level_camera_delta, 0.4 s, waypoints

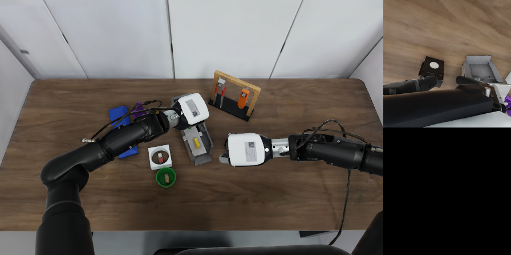R 130 713 295, -7 95 30, -96 2 -29, 27, tips -46 134 168, -43 176 166, -39 123 101, -55 122 97, -76 121 92. L -7 719 405, -17 96 21, 94 9 34, 9, tips 27 143 171, 25 167 171, 27 120 107, 46 120 106, 66 124 106. Camera 828, 0 88 47, 100 0 0

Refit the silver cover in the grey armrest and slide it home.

R504499493495497500497l500500500 L513509504500502500491i500500500m500500500
